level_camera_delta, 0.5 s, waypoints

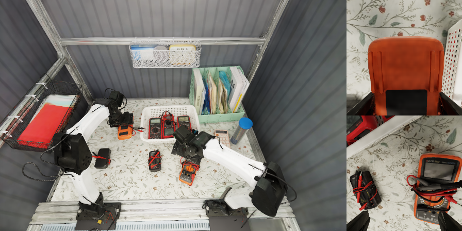R 54 736 341, -16 95 27, 92 24 -32, 87. L -285 738 537, 6 96 28, 99 -9 11, 76. Camera 873, 0 78 63, 100 0 0

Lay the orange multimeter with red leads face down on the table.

R528530484491507478501 L496531516500504511459
